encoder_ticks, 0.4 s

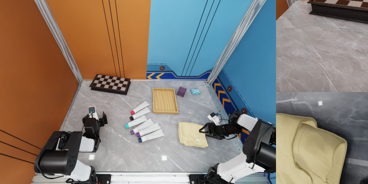R joints -32 97 54 -54 -33 -24, 252 -356 32, 18 52 -83, -13 -82 -55, 67. L joints -1 90 14 59 -14 -1, 361 345 72, 92 23 -32, 22 -97 -8, 96. Camera -54 57 797, 64 1 -77, 0 -100 -1
1682,3154,2659,1439,1678,1776,67,2041,3070,2209,2722,1893,2033,96

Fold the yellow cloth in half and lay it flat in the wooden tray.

1687,3160,2654,1449,1679,1777,44,2041,3070,2209,2722,1893,2033,96
